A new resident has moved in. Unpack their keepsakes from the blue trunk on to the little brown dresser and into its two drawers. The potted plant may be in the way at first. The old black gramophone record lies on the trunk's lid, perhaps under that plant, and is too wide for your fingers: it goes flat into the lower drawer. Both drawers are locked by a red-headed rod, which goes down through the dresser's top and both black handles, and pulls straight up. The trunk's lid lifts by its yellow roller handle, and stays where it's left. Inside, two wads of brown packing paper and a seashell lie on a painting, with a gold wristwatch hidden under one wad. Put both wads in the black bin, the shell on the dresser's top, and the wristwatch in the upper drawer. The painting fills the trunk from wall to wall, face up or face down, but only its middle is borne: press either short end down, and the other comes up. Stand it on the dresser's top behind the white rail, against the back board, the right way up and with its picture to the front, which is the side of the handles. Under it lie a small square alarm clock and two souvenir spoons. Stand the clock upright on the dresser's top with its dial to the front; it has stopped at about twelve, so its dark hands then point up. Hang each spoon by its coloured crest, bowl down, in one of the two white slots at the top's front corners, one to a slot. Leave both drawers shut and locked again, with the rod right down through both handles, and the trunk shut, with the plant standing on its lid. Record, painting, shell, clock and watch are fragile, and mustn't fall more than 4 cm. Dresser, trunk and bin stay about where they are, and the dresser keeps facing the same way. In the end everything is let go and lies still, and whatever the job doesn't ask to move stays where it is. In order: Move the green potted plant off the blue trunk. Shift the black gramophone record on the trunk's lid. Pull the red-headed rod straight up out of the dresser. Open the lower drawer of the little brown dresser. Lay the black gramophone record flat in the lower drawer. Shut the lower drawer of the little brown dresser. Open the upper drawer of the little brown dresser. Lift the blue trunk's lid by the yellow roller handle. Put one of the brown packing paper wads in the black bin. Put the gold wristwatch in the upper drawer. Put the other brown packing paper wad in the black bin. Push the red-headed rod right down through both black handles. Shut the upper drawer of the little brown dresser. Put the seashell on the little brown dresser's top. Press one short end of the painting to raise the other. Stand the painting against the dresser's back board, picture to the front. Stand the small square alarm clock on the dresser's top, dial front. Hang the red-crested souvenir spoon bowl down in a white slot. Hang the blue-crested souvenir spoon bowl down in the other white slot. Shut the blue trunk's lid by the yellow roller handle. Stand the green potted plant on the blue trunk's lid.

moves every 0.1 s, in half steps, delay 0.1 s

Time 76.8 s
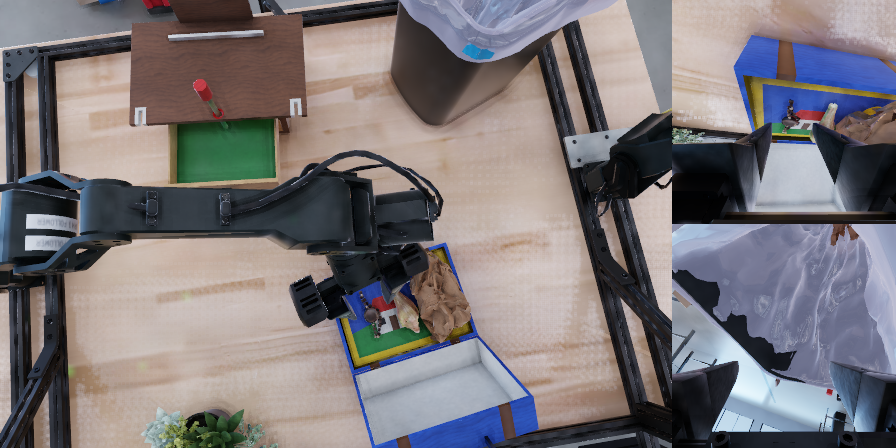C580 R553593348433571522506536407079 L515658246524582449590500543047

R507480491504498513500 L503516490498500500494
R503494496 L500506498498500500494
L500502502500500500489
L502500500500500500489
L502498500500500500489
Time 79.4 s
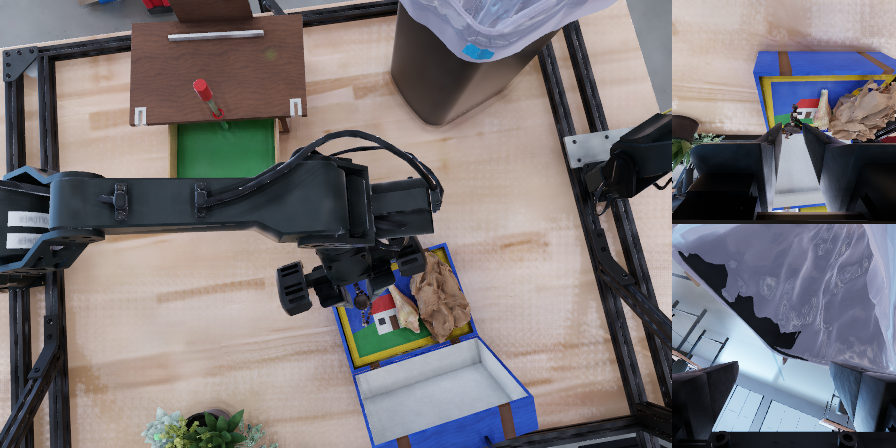C580 R554590347429566523504537407079 L508649253519588457597489520023

L440498550538558487500
L441496548536560489500
L441496546534560491500
L444492543533562495500
L448490539533562495500
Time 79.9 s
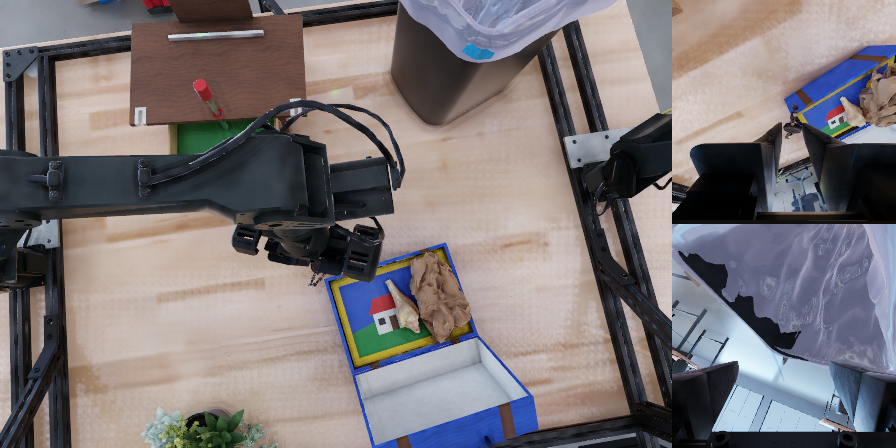C580 R554590347429566523504537407079 L494648265511597477592481465023

L452486538531564496500
L452488538531564498500
L455488536528564500500
L457488536528564502500
L460486537528566504500
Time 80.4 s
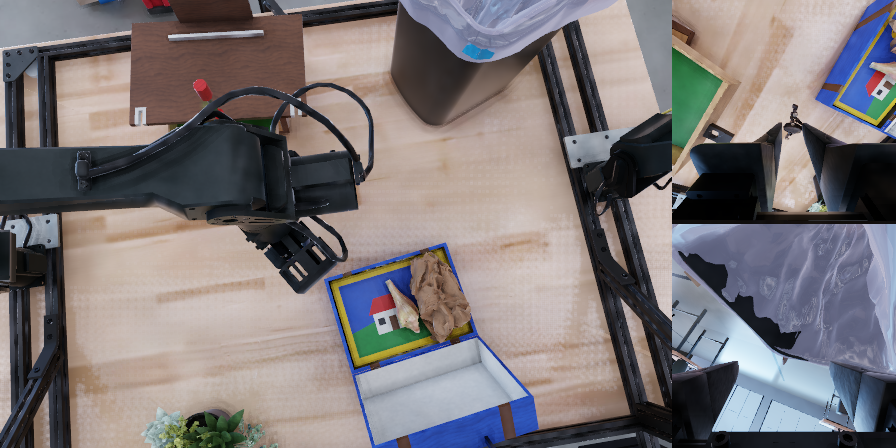C580 R554590347429566523504537407079 L482645274506600497557494418023

L461486535527566506500
L465488535525564508500
L465490535525564510500
R492504473500488498500 L469490536526564514500
R483508447501474494500 L471490536526564516500
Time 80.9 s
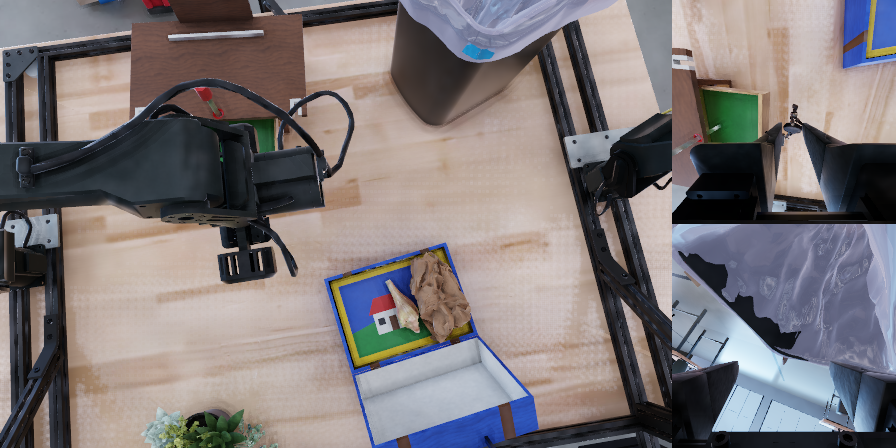C580 R554591346429567522506537407079 L474642283503599516503516401023

R474518413502456488500 L475492535524564517500
R468526395504444484500 L475494535524564519500
R466538380506436483500 L477498537523562523500
R467546378509434481500 L479498537523562525500
R466558380509434479500 L481502538522560529500
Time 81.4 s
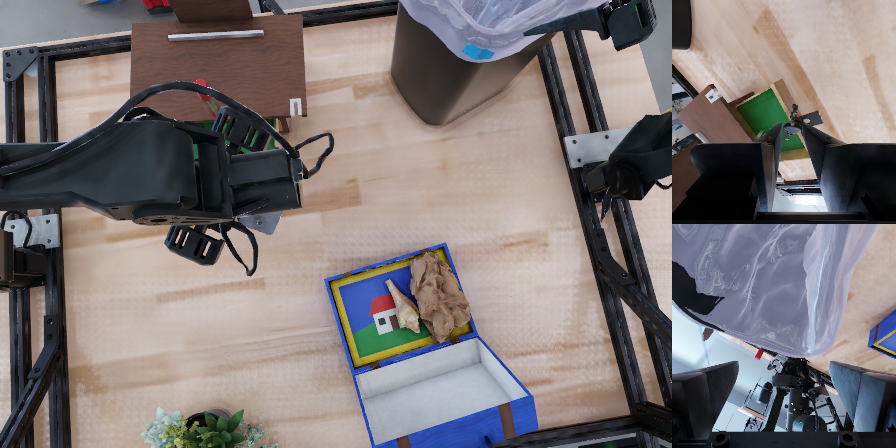C580 R546598319435575491554537424079 L468640292499594534447529420023

R468566384511434477500 L482504540522560531500
R471574389511434477500 L482510540519558535500
R473578391511434477500 L482514540519556537500
R477584394512436475500 L483520538517552539500
R478586396512436473500 L485524538514548540500
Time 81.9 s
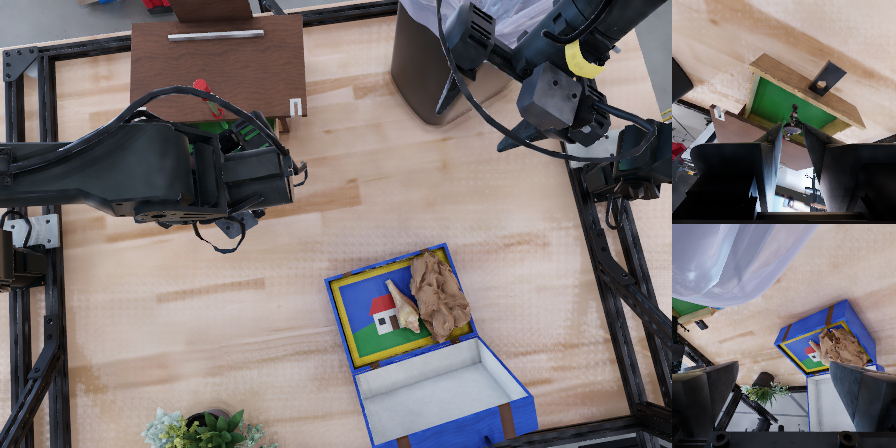C580 R539616291464588468592527471079 L464643301494586550409516462023

R482590400512438473500 L488532531509536534500
R484592401510438475500 L488540525506528527500
R489584410507444479500 L494546511502514512500
R493578418505450478500 L499548504501504504500
R496558439504462484500 L500538500
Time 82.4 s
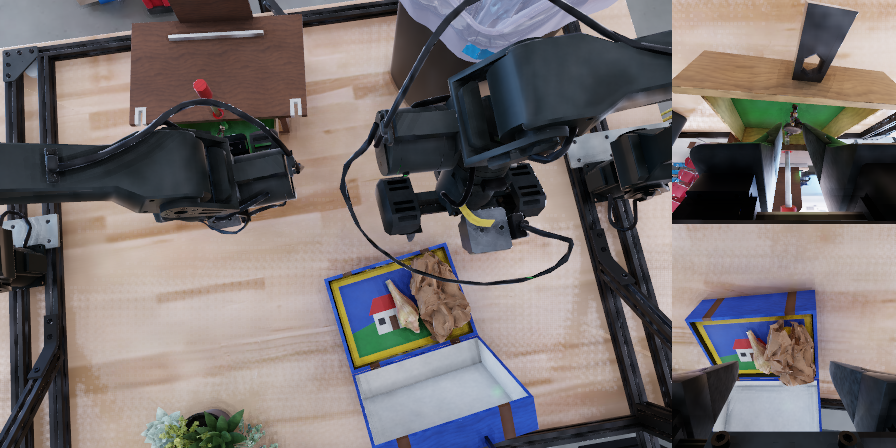C580 R536638268501594465597507522079 L462653306490582556402500482023

R499542453502472488500 L500530500
R499520476501486494500 L500514502500500500517
R499508492 L498504502500500500517
L500500500500500500512
hold
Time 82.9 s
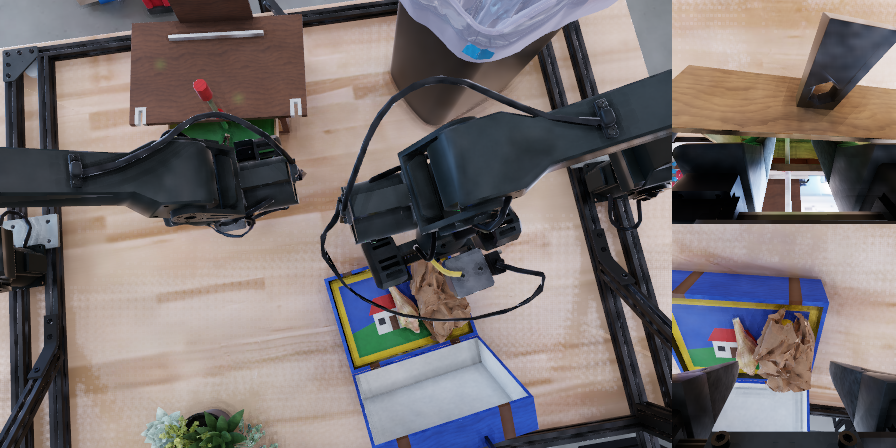C580 R536643262510594467594502534079 L462657306490582556402500482039

hold
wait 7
R501516494
R504532488
R506540485
R504540486
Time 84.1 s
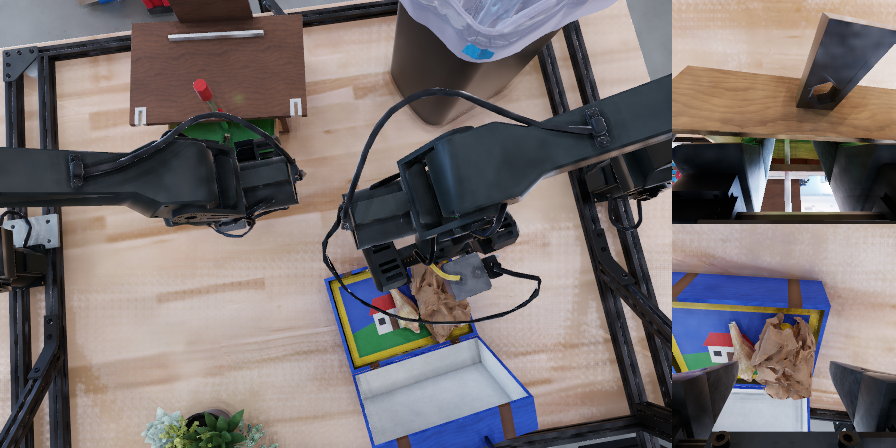C580 R537648260511594467594501534079 L462657306490582556402500482039

R504536488
R504536486
R503520492500500500493
R500506498500500500493
R500500500500500502486
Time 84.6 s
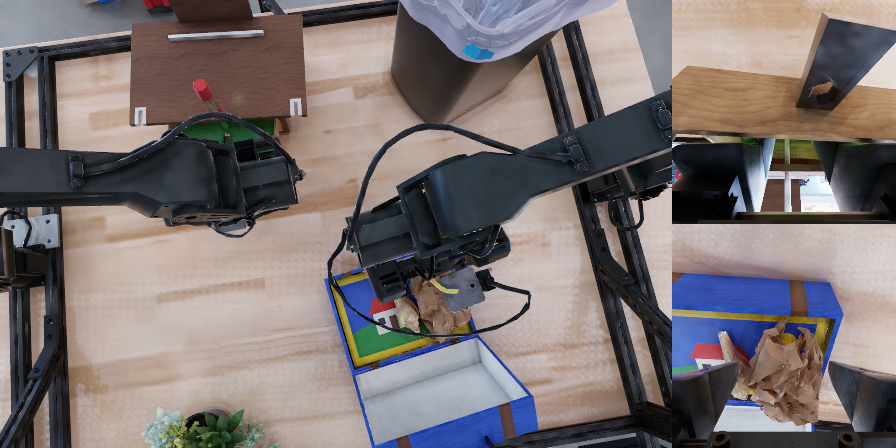C580 R537654258510594467594501534074 L462657306490582556402500482039

R498500498498500502486
R502500500500500500486
R502500500500500500486
R500500500500502500486
R500502500500500500486
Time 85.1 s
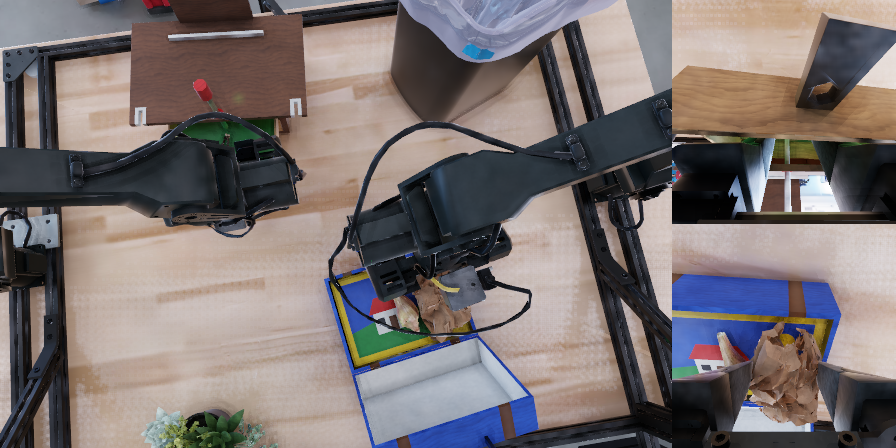C580 R537654258510594467594501534049 L462657306490582556402500482039

R500500500500500500486
R500500500500500500486
R500500500500500500493
R498498500500500500493
R500484500500500500493
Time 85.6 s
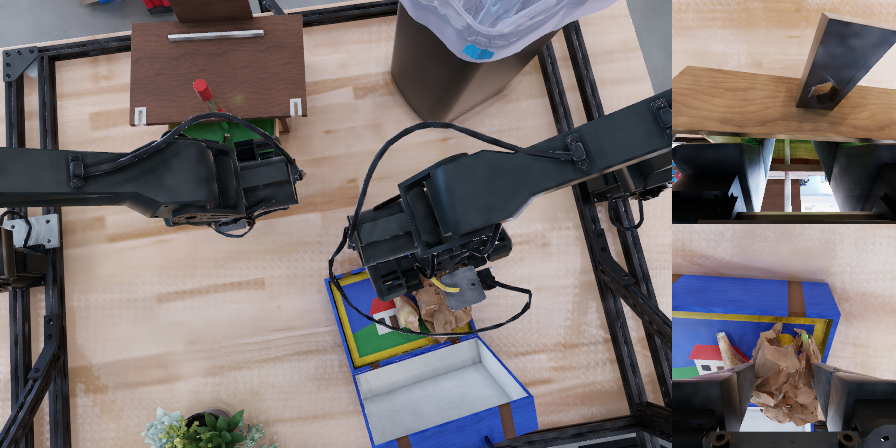C580 R537654258510594467594501534045 L462657306490582556402500482039

R502468500
R502454500 L501474492
R500448500 L502448486
R500456500 L503438482
R502464500 L503446482
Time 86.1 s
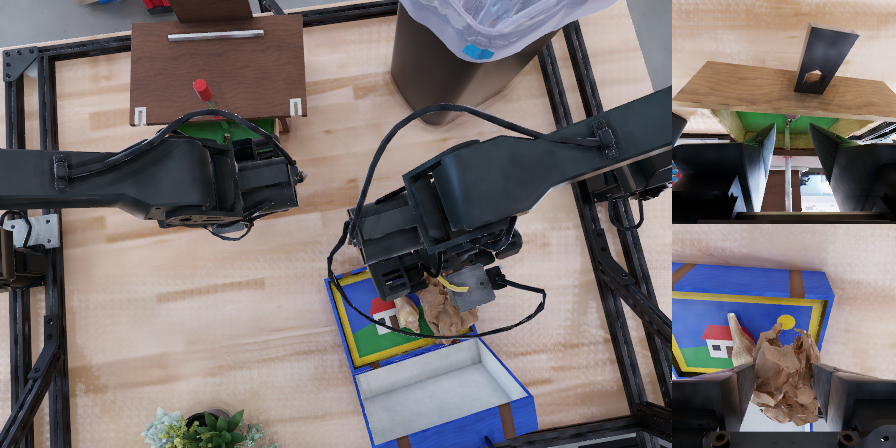C580 R537644258510594467594501534045 L462649304489582556402499482039

R502482500 L503470490
R500492500 L500490498
L500500500
hold
hold
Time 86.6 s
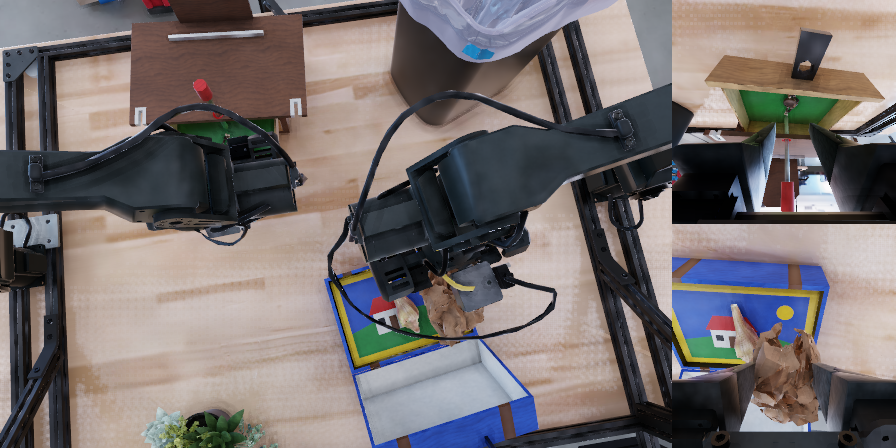C580 R537642258510594467594502534045 L462645303490582556402500482039

hold
R505484519502502502490
R509468540505504507490
R515444567510506514490
R517430583513506520490
R519416592516508527490
R519412594520508531490
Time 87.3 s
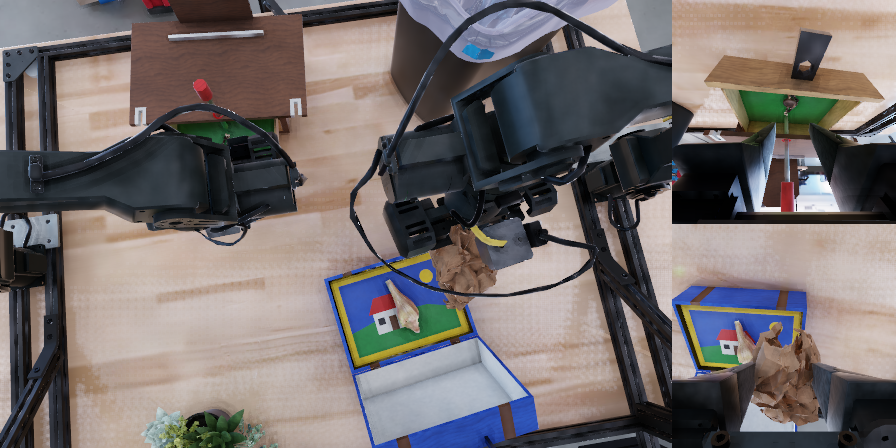C580 R540628274496597475595512530044 L462645303490582556402500482039

R519406594523508536490
R521406592525508538490
R525404592527508540490
R525402592531510541490
R529404595535514537490
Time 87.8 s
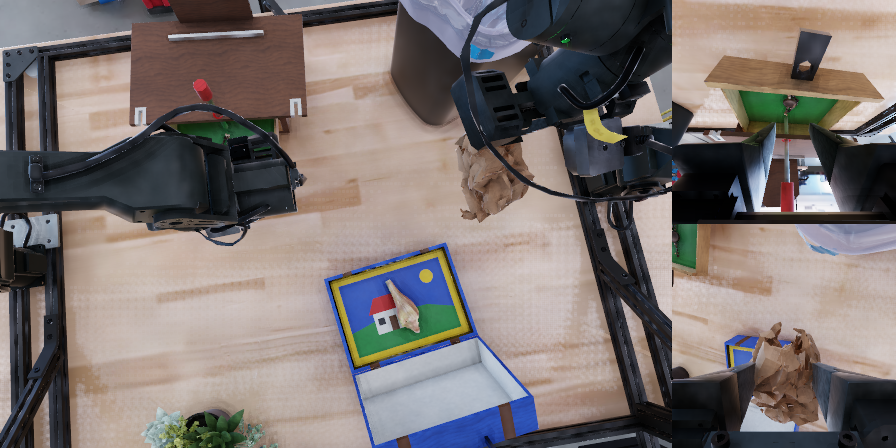C580 R546604298463593497589536529044 L462645303490582556402500482039

R531406595537516536490
R534412600542520528490
R536416602547522523490
R535426608549526513490
R535438612548530503490
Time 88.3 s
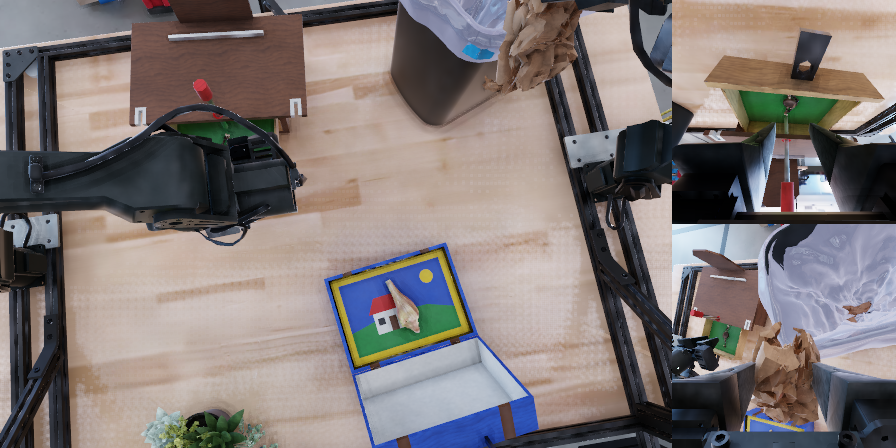C580 R554582323446576537584545530044 L462645303490582556402500482039

R530466605542528490490
R523488598533526480490
R510522586516520472490
R501546579504516470490
R492570559488508474490
